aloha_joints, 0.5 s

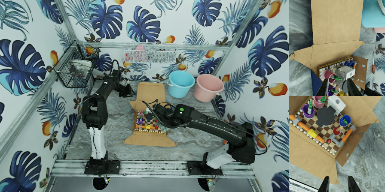R joints 63 89 84 -72 24 24, 203 -54 215, 44 1 -90, 54 -80 26, 30. L joints 0 118 103 -54 39 -15, 453 152 169, 19 -65 -73, -3 -75 66, 29. Camera -135 84 854, 64 -2 -76, 0 -100 3
[0.008, 2.054, 1.793, -0.948, 0.689, -0.255, 0.31, 1.106, 1.548, 1.463, -1.252, 0.423, 0.411, 0.32]

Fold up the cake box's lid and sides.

[0.089, 2.404, 2.098, -0.841, 1.038, -0.295, 0.32, 1.265, 1.484, 1.342, -1.170, 0.598, 0.261, 0.33]
